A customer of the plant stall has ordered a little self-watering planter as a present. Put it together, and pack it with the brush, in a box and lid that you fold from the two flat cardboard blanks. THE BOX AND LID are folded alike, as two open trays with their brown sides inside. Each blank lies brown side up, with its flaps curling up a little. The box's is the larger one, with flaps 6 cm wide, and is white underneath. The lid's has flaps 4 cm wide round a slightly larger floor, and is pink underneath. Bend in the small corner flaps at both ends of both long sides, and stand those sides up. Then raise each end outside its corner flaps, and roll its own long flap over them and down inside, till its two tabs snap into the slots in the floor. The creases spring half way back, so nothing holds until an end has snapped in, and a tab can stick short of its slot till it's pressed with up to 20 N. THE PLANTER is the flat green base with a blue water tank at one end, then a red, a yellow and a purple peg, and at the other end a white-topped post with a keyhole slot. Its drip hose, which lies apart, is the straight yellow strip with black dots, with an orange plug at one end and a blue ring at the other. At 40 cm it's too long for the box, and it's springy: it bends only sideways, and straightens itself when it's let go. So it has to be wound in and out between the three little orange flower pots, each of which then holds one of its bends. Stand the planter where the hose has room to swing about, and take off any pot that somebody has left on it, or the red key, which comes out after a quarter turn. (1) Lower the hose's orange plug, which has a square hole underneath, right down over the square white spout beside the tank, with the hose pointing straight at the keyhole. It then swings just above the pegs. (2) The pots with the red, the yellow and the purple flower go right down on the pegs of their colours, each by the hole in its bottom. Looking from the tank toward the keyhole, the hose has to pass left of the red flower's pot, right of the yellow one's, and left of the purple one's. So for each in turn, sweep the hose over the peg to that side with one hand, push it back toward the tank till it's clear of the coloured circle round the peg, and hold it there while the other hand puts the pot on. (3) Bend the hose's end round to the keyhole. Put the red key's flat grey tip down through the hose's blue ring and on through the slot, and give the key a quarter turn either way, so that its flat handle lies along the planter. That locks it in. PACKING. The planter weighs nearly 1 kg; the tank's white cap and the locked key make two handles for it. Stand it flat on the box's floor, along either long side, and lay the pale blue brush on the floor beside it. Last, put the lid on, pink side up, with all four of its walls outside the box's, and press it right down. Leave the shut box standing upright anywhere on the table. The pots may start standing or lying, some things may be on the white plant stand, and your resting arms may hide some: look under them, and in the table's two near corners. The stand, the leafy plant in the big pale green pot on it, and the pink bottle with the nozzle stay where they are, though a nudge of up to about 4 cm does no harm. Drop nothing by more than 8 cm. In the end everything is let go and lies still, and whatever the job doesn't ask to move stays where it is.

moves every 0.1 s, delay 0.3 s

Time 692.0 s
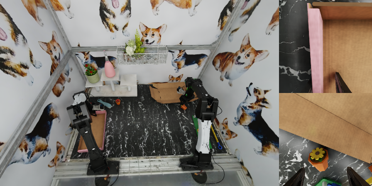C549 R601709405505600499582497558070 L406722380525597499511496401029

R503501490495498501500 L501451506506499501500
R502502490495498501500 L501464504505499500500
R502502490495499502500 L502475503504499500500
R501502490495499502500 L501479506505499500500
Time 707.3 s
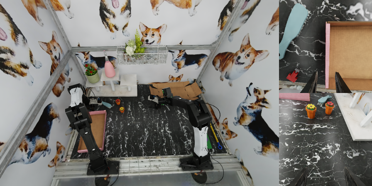C549 R524705398418554518508479598061 L406704383523597504512501401029

R572490497510501488500
R572490497510501488500
R571490496510501488500
R570490496510500488500
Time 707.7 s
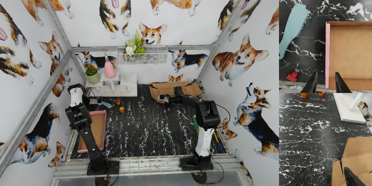C549 R547705402425560527509469595061 L406704383523597504512501401029

R569489495510500488500
R569488496510500487500
R569486499510500487500
R569484502511501487500
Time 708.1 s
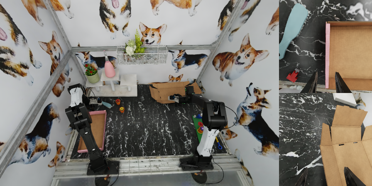C549 R570706405434565536509460591061 L406704383523597504512501401029

R568485502510501488500
R568492500509501488500
R567496500508501488500
R550509501505500491500
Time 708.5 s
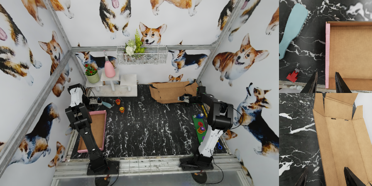C549 R593705407443569546508449586061 L406704383523597504512501401029

R532517502503499493500
R514513500501498496500
R504504500501498497500
R502494500
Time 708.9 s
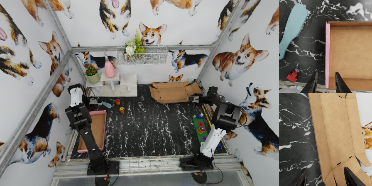C549 R614706410453570554505441581061 L406704383523597504512501401029

R502492500
R501492499
R501492498
R501492498
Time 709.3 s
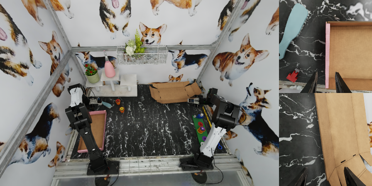C549 R616710410454571553503441581061 L406704383523597504512501401029

R501492498
R501492498
R500492498
R501492498
R500492498
R501492498
R501492498
R500492498
R501492498
R500492498
R500492498
R501492498
R501492498
R501492498
R500492498
R500492498
R500493498
R500492498
R495497504501496500494
R490502511501493500494
R486508513500493500500
R482516510498493502500
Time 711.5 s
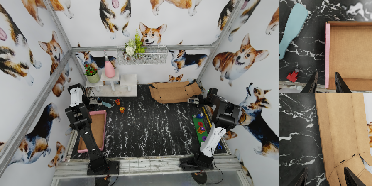C549 R616709410454571554502440580060 L406704383523597504512501401029

R481519506497494503500
R484516507498495502500
R484514508499496502500
R484513509500496502500
